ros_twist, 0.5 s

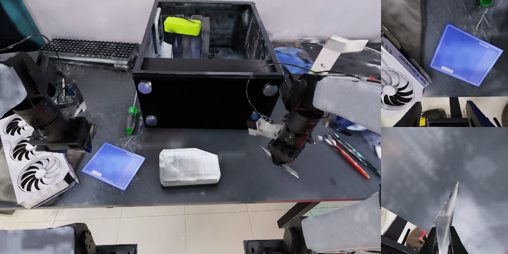R 223 -244 66, -2 0 -100, 70 -72 -1, 17. L 228 274 128, 12 0 -99, 0 -100 0, 57. Camera -67 10 564, 63 -3 -77, -3 -100 1

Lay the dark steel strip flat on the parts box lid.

right_twist: {linear: {x: -0.001, y: 0.000, z: 0.000}, angular: {x: 0.00, y: 0.00, z: 0.00}}
right_gripper: {position: 0.000}
left_twist: {linear: {x: 0.000, y: 0.000, z: 0.000}, angular: {x: 0.00, y: 0.00, z: 0.00}}
left_gripper: {position: 0.057}
